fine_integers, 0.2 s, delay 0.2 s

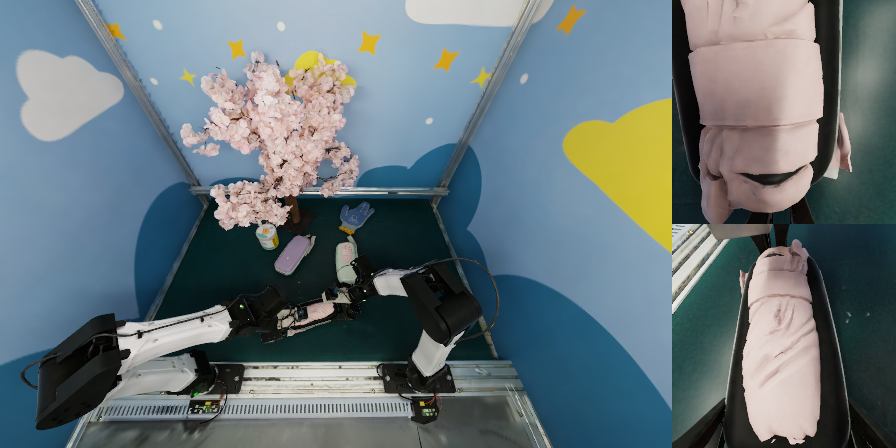R 201 -52 27, -21 77 -60, 97 25 -1, 80. L 149 106 25, 18 -26 -95, -97 -22 -12, 10. Camera -52 -54 803, 63 -2 -78, -1 -100 2
20088,-5222,2748,-14151,-18272,-6944,8045,14895,10563,2492,23393,-19003,4701,1007

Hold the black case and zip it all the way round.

19975,-5787,1872,-14599,-18564,-6604,4018,13830,9497,2535,24248,-16464,4783,732
